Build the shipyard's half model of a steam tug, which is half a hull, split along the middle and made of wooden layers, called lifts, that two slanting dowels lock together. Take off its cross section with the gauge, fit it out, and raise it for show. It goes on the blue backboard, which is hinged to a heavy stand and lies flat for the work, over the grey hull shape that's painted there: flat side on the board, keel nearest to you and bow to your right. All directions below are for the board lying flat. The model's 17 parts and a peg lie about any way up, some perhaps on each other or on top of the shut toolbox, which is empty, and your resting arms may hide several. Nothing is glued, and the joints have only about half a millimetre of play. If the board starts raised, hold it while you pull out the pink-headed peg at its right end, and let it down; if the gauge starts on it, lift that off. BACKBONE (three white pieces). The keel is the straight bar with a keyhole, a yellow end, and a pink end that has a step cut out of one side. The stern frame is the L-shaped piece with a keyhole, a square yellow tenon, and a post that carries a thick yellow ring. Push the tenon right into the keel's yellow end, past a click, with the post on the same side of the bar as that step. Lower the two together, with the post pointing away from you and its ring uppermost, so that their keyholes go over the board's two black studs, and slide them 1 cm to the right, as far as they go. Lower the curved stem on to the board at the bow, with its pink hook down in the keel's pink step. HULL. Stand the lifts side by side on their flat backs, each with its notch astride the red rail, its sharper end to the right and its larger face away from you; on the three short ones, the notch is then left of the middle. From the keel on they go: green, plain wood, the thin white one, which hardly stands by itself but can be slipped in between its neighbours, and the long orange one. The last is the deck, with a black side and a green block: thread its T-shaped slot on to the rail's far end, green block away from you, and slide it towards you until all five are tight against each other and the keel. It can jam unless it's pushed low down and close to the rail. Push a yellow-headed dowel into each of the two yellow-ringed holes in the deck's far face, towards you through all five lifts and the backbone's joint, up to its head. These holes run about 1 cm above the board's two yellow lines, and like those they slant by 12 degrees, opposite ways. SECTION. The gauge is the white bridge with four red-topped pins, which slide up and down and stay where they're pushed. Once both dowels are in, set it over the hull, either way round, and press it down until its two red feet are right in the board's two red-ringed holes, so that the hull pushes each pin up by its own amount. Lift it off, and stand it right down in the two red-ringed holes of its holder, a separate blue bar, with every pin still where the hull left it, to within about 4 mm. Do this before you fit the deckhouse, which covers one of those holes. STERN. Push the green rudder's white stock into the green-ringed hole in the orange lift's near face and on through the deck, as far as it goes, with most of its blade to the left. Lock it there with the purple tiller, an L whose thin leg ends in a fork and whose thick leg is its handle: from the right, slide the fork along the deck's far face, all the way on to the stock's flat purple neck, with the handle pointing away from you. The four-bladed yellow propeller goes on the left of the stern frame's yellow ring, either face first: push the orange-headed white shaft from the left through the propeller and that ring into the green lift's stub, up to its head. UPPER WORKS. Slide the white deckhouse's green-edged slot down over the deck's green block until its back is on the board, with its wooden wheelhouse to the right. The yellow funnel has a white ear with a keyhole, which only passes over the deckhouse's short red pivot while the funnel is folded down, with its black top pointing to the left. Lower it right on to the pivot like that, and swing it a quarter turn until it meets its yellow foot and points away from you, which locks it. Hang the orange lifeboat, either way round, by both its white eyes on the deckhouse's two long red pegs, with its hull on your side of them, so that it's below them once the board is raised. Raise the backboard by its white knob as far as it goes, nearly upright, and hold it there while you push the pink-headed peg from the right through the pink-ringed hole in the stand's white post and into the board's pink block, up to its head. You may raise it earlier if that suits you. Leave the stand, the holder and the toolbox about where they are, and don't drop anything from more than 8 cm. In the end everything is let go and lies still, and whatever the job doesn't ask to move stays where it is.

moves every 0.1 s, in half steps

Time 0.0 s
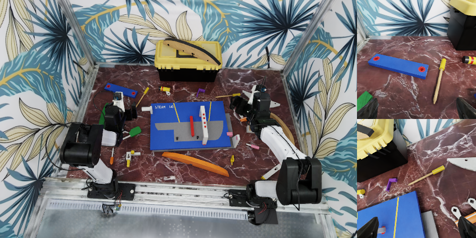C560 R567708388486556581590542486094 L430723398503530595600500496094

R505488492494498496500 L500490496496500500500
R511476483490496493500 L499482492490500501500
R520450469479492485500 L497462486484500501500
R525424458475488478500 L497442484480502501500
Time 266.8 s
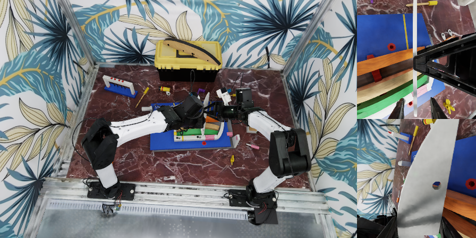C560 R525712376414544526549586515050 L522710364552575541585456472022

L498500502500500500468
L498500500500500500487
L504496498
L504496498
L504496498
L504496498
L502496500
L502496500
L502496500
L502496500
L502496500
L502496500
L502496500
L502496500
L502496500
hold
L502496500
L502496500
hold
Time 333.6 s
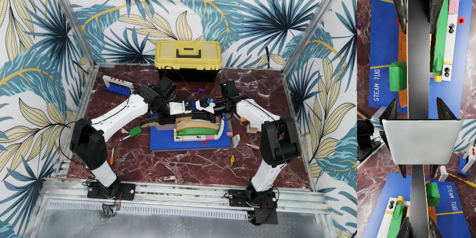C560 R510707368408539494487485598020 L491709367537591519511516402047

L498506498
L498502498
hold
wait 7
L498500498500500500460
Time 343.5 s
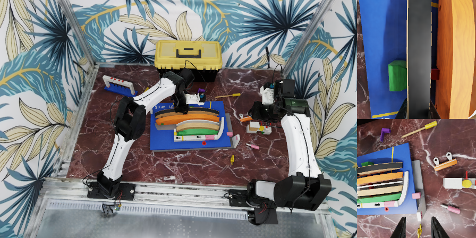C560 R572693362479587545596528492029 L506730389528596502505500400020

L504500494
L504500494
L504500496
L504500496
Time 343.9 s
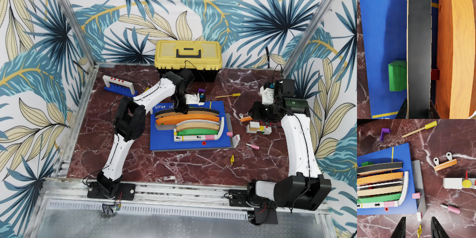C560 R572693362479587545596528492029 L506730389528596502505501400020

L502500496
L502500496
hold
hold
hold
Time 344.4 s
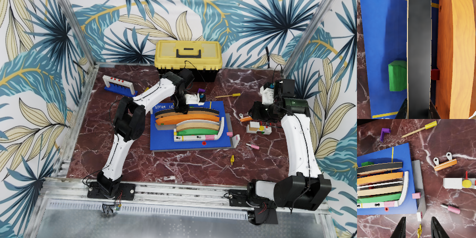C560 R572693362479587545596528492029 L506730389528596502505501400020

L500500498500500502514
L500500498500500502505
hold
hold
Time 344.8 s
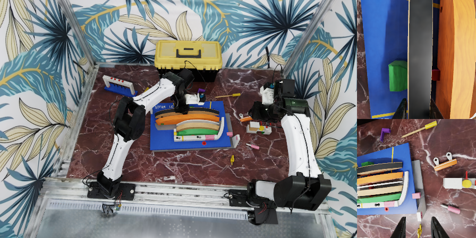C560 R572693362479587545596528492029 L506730389528596502506501400025

hold
hold
hold
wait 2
L496492500
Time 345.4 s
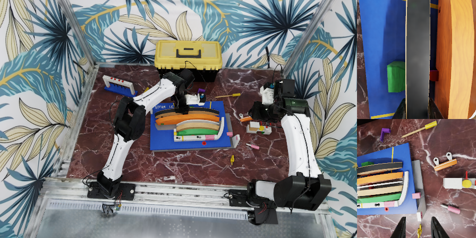C560 R572693362479587545596528492029 L506730388528596502506500400025

L494484500
L492476503
L492470503
L490464503
